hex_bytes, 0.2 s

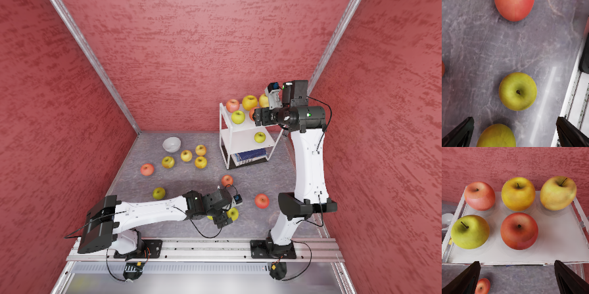R 187 372 489, -19 58 79, 97 0 24, 86. L 33 696 192, 49 85 17, 32 1 -95, 88. Camera 799, 1 77 64, 100 -1 0

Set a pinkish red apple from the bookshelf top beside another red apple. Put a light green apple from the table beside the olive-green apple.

7F980680F80080080012F8058007F88047F8800063
